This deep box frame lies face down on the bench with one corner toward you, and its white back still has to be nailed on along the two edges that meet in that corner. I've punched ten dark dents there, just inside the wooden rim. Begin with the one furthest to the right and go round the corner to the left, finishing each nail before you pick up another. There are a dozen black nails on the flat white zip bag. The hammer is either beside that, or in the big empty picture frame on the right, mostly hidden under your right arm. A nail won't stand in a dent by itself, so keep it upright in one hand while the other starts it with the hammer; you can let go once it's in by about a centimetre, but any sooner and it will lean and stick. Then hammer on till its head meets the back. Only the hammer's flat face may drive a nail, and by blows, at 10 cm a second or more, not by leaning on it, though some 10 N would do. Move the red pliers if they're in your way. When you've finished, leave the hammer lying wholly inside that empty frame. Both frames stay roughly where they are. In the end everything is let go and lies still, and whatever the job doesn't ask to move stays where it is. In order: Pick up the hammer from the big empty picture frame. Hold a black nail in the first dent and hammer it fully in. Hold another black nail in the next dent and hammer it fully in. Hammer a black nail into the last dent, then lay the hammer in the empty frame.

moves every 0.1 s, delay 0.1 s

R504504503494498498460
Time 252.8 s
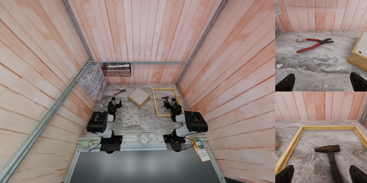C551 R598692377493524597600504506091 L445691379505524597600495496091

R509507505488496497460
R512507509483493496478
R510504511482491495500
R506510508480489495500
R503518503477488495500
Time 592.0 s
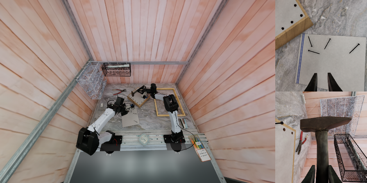C551 R506675403401505509496400507021 L483686342545585528530515406017

R500568495496498499490 L511480511509506506500
R500573494495498498490 L512483513508506507500
R501569493496498499490 L512485513508506507500
R501537492497498498490 L512483515508505506500
R502522492494498496490 L511482517509505504500
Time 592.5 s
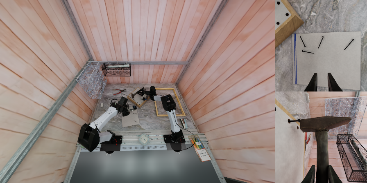C551 R506685404400502508498400503021 L485689339536591520519514403017

R502509491491498495490 L511482519509504503500
R502506491491498495490 L510481519510503501500
R502492492493498495490 L511481519509503501500
R501477492494498496490 L512482519509503501500
R501462492496498497490 L513482520509504502500
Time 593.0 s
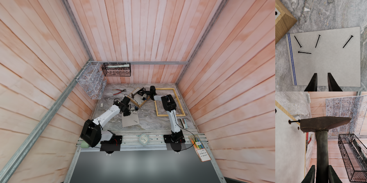C551 R506685403401507508494401510021 L486691339530594515513512402017

R501461493 L512482519509503501500
R500484494 L512482519509504501500
R500512495 L512483519509504501500
R500538495 L514485519508505502500
R500553495498497499490 L516487519508505503500
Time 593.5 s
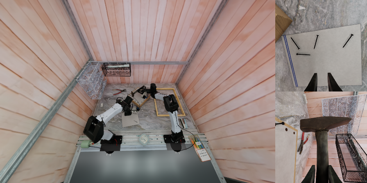C551 R506676403401507509494401508021 L488693339524596511507510401017

R500567495497497499490 L516489520507506504500
R501572493496497499490 L517490520507507505500
R501568492496498499490 L516491520506507506500
R502537491497498498490 L515490519506506505500
R502522491494498496490 L514489518507505504500
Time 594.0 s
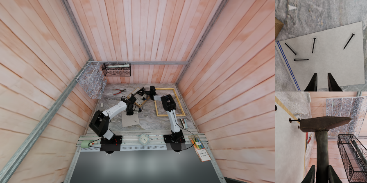C551 R505686404400504508496400503021 L491697340514599505497506400017

R502509490492498495490 L513489517507505503500
R502506490491498495490 L512487517507504501500
R502492491492498495490 L512488517507504501500
R502477491494498496490 L512488517507504501500
R502463491496498497490 L514489517506504502500
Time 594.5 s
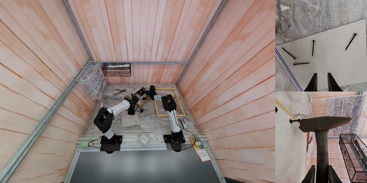C551 R506685404401509509492401510021 L493699341508600503491504400017

R501461492498498499490 L513488517507504501500
R500484493 L513489517506504501500
R500512494 L513490516506504502500
R500537494498497500490 L514492516506505502500
R500552494498497500490 L515495515505506504500
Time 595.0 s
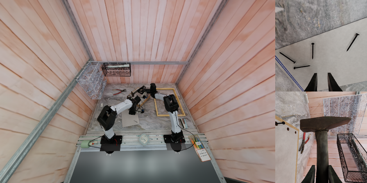C551 R506677403401509509492401508021 L495702342501600500486500401017

R500567494497497499490 L514496515504507505500
R500573493495497498490 L515497516504507506500
R501569492496497499490 L514498515503507506500
R501536491497497498490 L511497514504506504500
R502522491494498496490 L509496513505504501500
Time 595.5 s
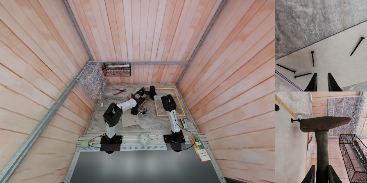C551 R505686404401506509495400504021 L497706342490599496479494402017

R502510491492498495490 L508494513506502499500
R502506491492498494490 L509493513507501498500
R502497491492498495490 L510494513507501497500
R501490491494498496490 L510495513507501497500
R501484491496497497490 L510496512506501497500
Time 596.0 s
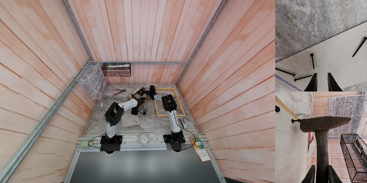C551 R506686404401511509490401509021 L497707343489599496478494403017

R500479492498497499490 L510497512506501497500
R500476493499497500490 L510497512506501497500
R500475494500497500490 L510496512506501497500
R500476494501497501490 L510495512506501497500
R500477493501497501490 L510495512506501497500
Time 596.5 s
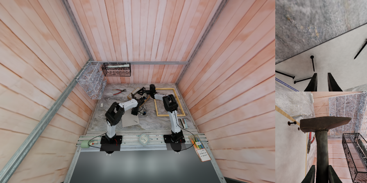C551 R506683403401513509488401512021 L497709343489599496478494403017

R499478493501497501490 L510495512507501497500
R499478493501496501490 L510495512507501497500
R499480494501496501490 L510494512506501497500
R500482494501496501490 L510493512506501497500
R500484493501496501490 L510492512506501497500
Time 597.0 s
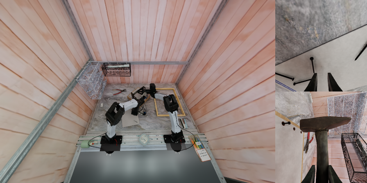C551 R506680403401514509487402512021 L497710342489599496477494403017

R500485493501496502490 L510492513506501497500
R500485493501496502490 L510492512506501497500
R500485493502496502490 L508492511505500497500
R500485493501497502490 L506494507504500498500
R500488494501497502490 L503496503
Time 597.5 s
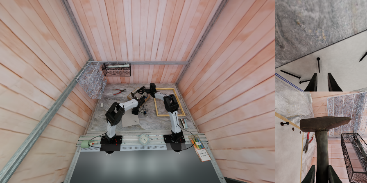C551 R506679403401514509487402512021 L499709345490600500477498403017

R500494494500497501490 L501497501
R500500496 L500498501
R500504498 L500498501
R500505500 L500498501
R500505501 L500498500
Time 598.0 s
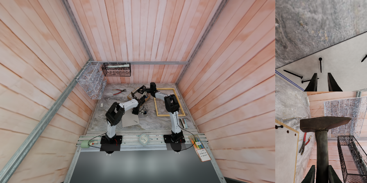C551 R506675402401512507488401510021 L499708345491600501476499403017

R500505501 L500498500
R500505501 L500498500
R500505501 L500498500
R500504501 L500498500
R500504501 L500498500
R500504501 L500498500
R500518502 L500498500
R499533502499500501490
R499547503
R499562502
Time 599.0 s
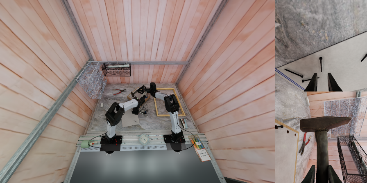C551 R505677402401511507490401509021 L500708346491600502476500403017

R501570500497500500490
R501568497
R502560497
R503538497
R503522497495502496490
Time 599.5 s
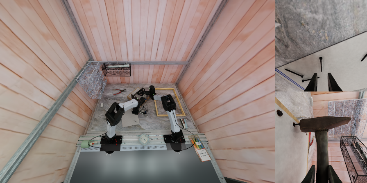C551 R505687403400507504494400506021 L500708346491600502476500403017

R504509497493503495490
R504506497493503494490
R503492498494503495490
R503477498497503496490
R503462499499503496490
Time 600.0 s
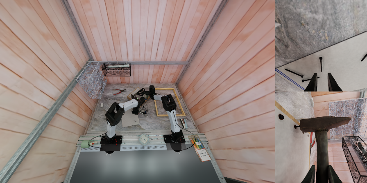C551 R505687402401510504490401512021 L500708346491600502476500403017

R502461500501503498490
R501484502503503499490
R501512503503502499490
R501538503501502499490
R501553503501502498490
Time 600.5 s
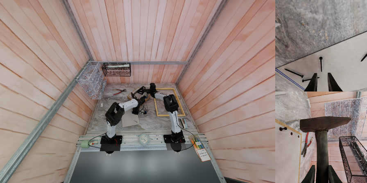C551 R505678402401511504489401511021 L500708346491600502476500403017

R500566503500502498490
R501571501498502498490
R502568500499502498490
R502536499500503498490
R503521499497504496490
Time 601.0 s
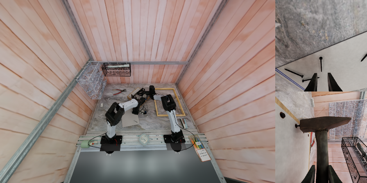C551 R505688402400508503492401507021 L500708346491600502476500403017

R504508499495504494490
R504505499495504494490
R504491499495504494490
R504476499497504495490
R503462499499503496490
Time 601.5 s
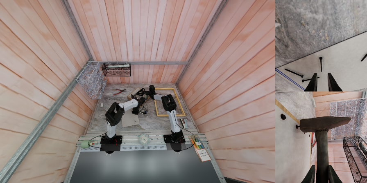C551 R505687402401513504488402513021 L500708346491600502476500403017

R502461500502503498490
R501484502503502499490
R501513502503502499490
R501538502
R501553502
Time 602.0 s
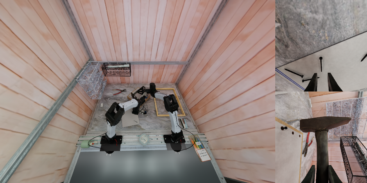C551 R505678402401513504488401511021 L500708346491600502476500403017

R501567502499502498490
R501574501498502498490
R502570500498502498490
R502536499500502498490
R503521499497504496490
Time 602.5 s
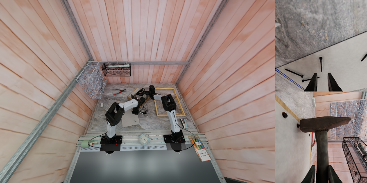C551 R505688402401510503490401508021 L500708346491600502476500403017

R504507499495504494490
R504505499495504494490
R504491499495504494490
R504476499497504495490
R503462499499503496490
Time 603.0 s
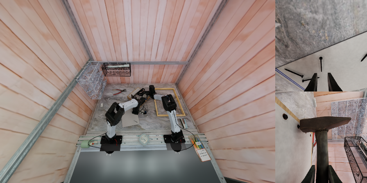C551 R505688402401514504487402512021 L500708346491600502476500403017

R502460500502503498490
R501483502504502499490
R501512502503502499490
R501538502
R501552502
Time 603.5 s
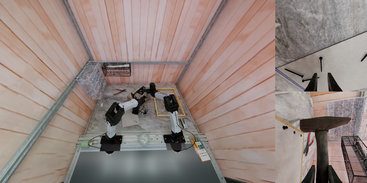C551 R506679402401515505486402512021 L500708346491600502476500403017

R501567501
R501573500498502498490
R502570500
R502536499
R503521499497503495490
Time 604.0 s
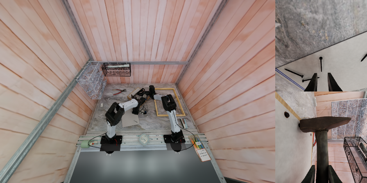C551 R505689402401511504489401508021 L500708346491600502476500403017

R504507499495504494490
R504504499495504494490
R504490499496504494490
R504475499498503495490
R503461499499502496490
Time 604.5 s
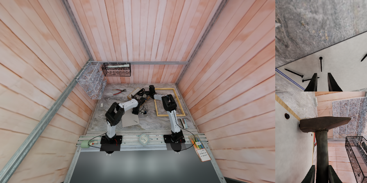C551 R506689402401516505485402514021 L500708346491600502476500403017

R502459500502502498490
R501483501503502499490
R501512501503501499490
R501538501
R501553501
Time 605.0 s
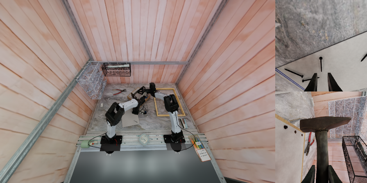C551 R506679402401516505484402512021 L500708346491600502476500403017

R501567501
R501573499498501498490
R502569499
R502537498
R503522498497503496490
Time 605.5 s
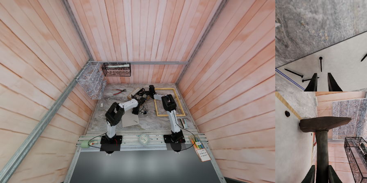C551 R505689402401513504487401508021 L500708346491600502476500403017

R504508498495504494490
R504506498495504494490
R504491498495504494490
R503477498497503495490
R503462498499502496490
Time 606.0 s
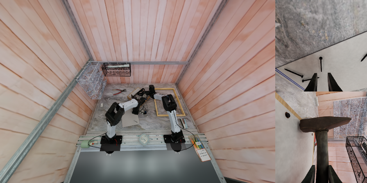C551 R505689402402517505483402514021 L500708346491600502476500403017

R502460499
R501482500503501499490
R501511500503501500490
R501537500
R501552500
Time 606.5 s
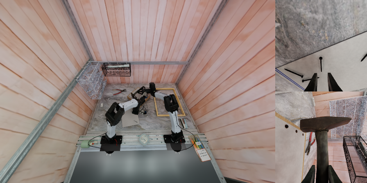C551 R506680402402518505483402512021 L500708346491600502476500403017

R500566500
R501572499498501498490
R501568498498501498490
R502539497499502497490 L498504501
R503524497496503496490 L496508503
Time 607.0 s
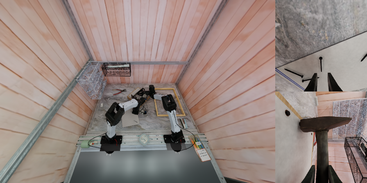C551 R505689403401514504487401507021 L499708345491600502476500403017

R504511497494504494490 L495512504
R504506497494504494490 L498510506
R504497497495503495490 L500510507
R503490497497503496490 L502510507
R503483497499502497490 L502511506
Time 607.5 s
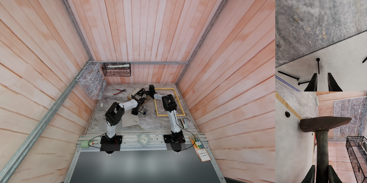C551 R505689402401517505484402512021 L498710345490600501477499403017

R502479498 L502511505
R501476499 L501511505
R501477500503501499490 L501511505
R500479500503501499490 L501511504
R501480500503501500490 L501511504
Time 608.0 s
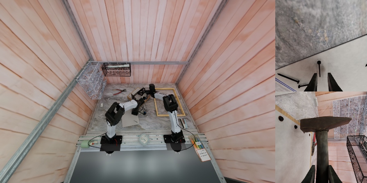C551 R506685402402519505482403515021 L498712345491600502477500403017

R501480500503501500490 L500511504
R500479500504501500490 L500511504
R500480501504501500490 L500511503
R500481501504501500490 L500511503
R500483500504501500490 L500510503
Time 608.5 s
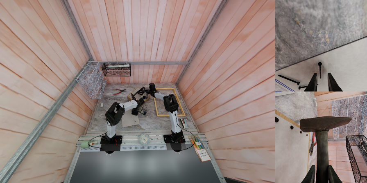C551 R506682402402519505482403516021 L498712345492600503477501403017

R500486500504501500490 L500510503
R500487500504501500490 L500509503
R500487500504501500490 L500508503
R500487500504501500490 L500504503
R500488500504501501490 L500502502
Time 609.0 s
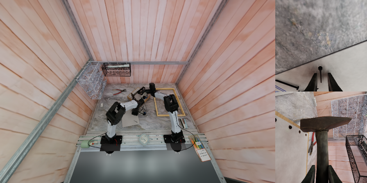C551 R506681402402520506481403515021 L498714346491600502476500403017

R500491500503500501490 L500502502
R500497500 L500502502
R500502501 L500502502
R500503501 L500502502
R500503501 L500502502
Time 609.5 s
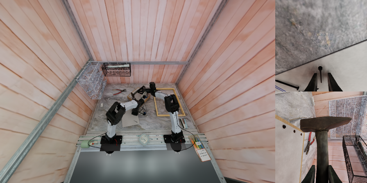C551 R506678402402519506482402513021 L498714346491600502476500403017

R500503501 L500502502
R500503501 L500502502
R500503501 L500502502
R500503500 L500502502
R500503500 L500502502
R500504500 L500502502
R500504500 L500502502
R500504500 L500502502
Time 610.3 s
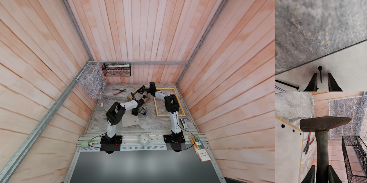C551 R506677402402518506482402512021 L498714346491600502476499403017

R500504500 L500502502
R500504500 L500502502500500501483
R500504500 L500502502500500501483
R500504500 L500502501500500501494
R500504500
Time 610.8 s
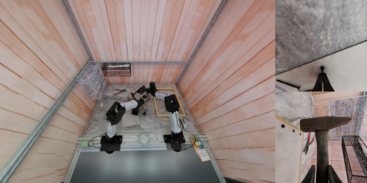C551 R506677402402518506482402511021 L498714346491600502476500403001

R500504500
R500504500
R500498509499499504490 L500490499
R499491519500498509490 L500479499
R498487527500497512490 L500472499503496494499
R498484528500497514490 L501466499505492487499
R501481528500497515490 L501462499508488481499
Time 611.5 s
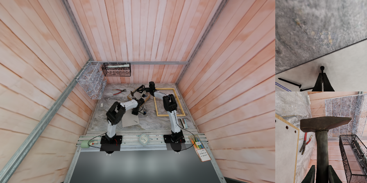C551 R503677408401510504491401511021 L498713346492600502477500403001

R501479528500497515490 L504458501510486477499
R502481519500498511490 L508459506511485475499
R502486510499499507490 L509463509511485474499
R503489503499500503490 L507467512511485474499
R503491504 L508467515512485474499
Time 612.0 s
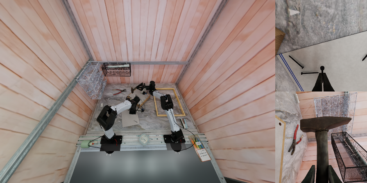C551 R504673414400497500503401511021 L495704347514598511496512401001

R503494507500503501490 L509466518513485473499
R502496508499504501490 L510465521513486472499
R502497507499504501490 L509466523514486472499
R501498507499504501490 L510466524514486471499
R501500506499504500490 L510465525515487471499
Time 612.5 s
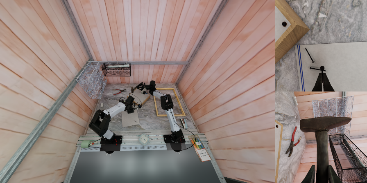C551 R504671414400496499503401511021 L493700353533591526520520404001

R500501505500503500490 L510463526516487471499
R500502503 L510461528517487471499
R500502502 L510459528517487471499
L510457529518487470499
L510456529518487470499
